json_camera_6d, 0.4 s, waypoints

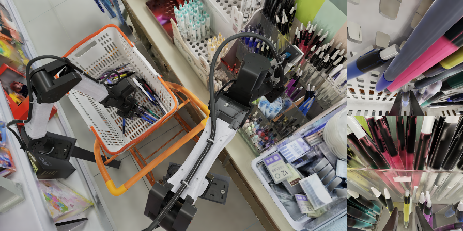R 301 -120 659, 81 -40 43, 55 77 -32, 21. L -173 -5 1163, 43 37 82, 50 -86 13, 9. Camera 907, -14 -29 -95
{"right": {"position": [0.301, -0.120, 0.659], "rotation": [0.203, -0.497, -0.844, 0.551, 0.770, -0.321], "gripper": 0.021}, "left": {"position": [-0.173, -0.005, 1.163], "rotation": [-0.753, -0.356, 0.554, 0.499, -0.857, 0.127], "gripper": 0.009}}

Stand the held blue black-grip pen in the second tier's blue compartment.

{"right": {"position": [0.225, -0.114, 0.625], "rotation": [0.173, -0.482, -0.859, 0.649, 0.712, -0.269], "gripper": 0.021}, "left": {"position": [-0.197, -0.021, 1.069], "rotation": [-0.762, -0.345, 0.548, 0.495, -0.855, 0.151], "gripper": 0.000}}
